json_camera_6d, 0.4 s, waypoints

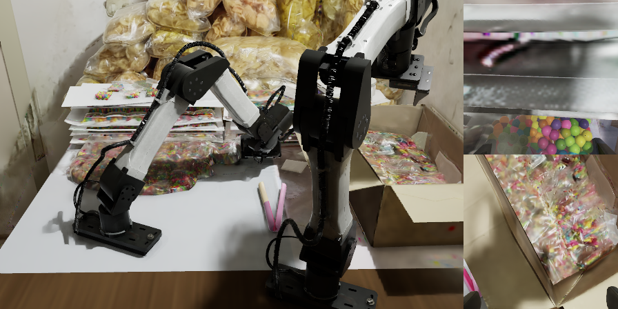R 319 -118 899, 21 56 80, 91 18 -37, 94. L 81 -15 1351, -6 13 99, 100 -2 6, 69. Camera 642, 0 -88 -48
{"right": {"position": [0.319, -0.118, 0.899], "rotation": [0.354, -0.805, 0.476, 0.911, 0.183, -0.369], "gripper": 0.094}, "left": {"position": [0.081, -0.015, 1.351], "rotation": [-0.031, -0.991, 0.129, 0.998, -0.024, 0.061], "gripper": 0.069}}

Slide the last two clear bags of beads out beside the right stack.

{"right": {"position": [0.319, -0.118, 0.899], "rotation": [0.355, -0.805, 0.475, 0.911, 0.184, -0.369], "gripper": 0.094}, "left": {"position": [0.081, -0.015, 1.351], "rotation": [-0.031, -0.991, 0.129, 0.998, -0.024, 0.061], "gripper": 0.063}}
